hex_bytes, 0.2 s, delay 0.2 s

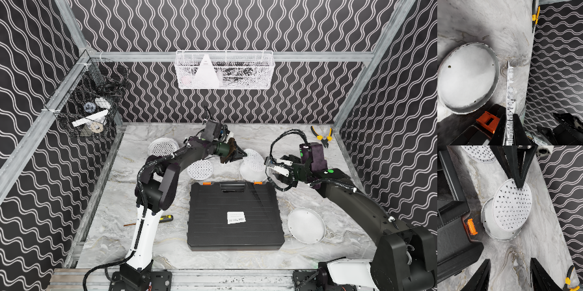R 224 715 479, -41 68 60, 33 -51 80, 47. L 105 755 572, 87 48 9, 48 -88 5, 10. Camera 879, 0 77 64, 100 0 0

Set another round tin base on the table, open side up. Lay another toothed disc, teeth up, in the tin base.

8847977876A59F855D6177FF8058007FD7FD806F77
